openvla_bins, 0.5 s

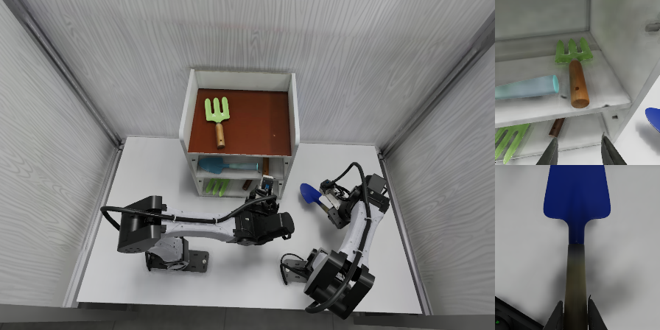R 291 170 907, -15 28 95, 83 -48 27, 20. L 50 80 865, 14 -62 77, 98 19 -2, 37. Camera 976, 2 -50 -87

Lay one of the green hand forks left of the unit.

135 91 154 144 149 177 43 133 126 128 134 127 123 99
